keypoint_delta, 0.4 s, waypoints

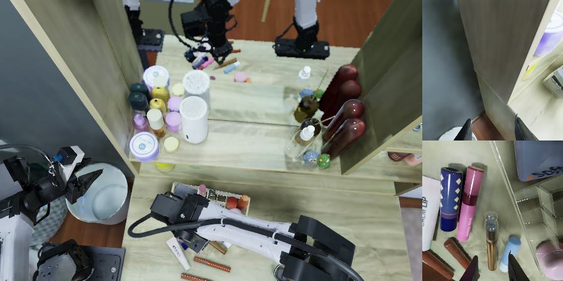R -9 842 92, 8 100 -2, 59 -3 81, 29. L -296 748 246, 62 48 63, 72 -1 -70, 41. Camera 896, 1 92 40, 100 -1 0

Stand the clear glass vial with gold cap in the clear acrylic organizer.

R495539504518498489511499483 L500500500497500503504500497
